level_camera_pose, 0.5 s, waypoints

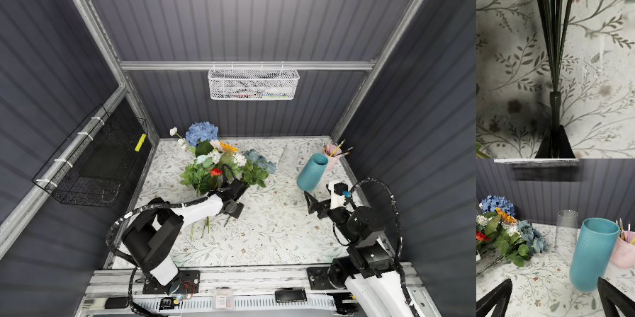R 298 579 313, -29 18 94, 96 0 29, 93. L -21 769 325, 16 94 29, 87 0 -49, 6. Camera 790, 0 78 63, 100 0 0
R574645328471518594596500529093 L495692331516594529587500451006

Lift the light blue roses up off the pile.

R574645328471518594596500529094 L493671334531578554588498452000
